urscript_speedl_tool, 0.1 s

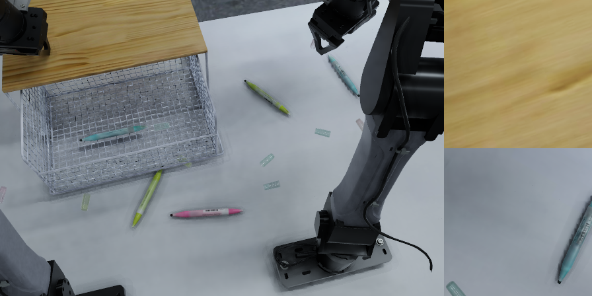R 208 532 545, -4 98 18, 74 -9 67, 60. L -329 504 493, 2 93 37, 100 1 -7, 27. Camera 703, 0 87 50, 100 0 0

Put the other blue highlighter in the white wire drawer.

speedl(in_tool([-0.024, 0.082, 0.066, 0.03, -0.02, 0.31]), a=5) # right
rq_move(88) # right
speedl(in_tool([0.000, 0.000, 0.000, 0.00, 0.00, 0.00]), a=5) # left
rq_move(179) # left
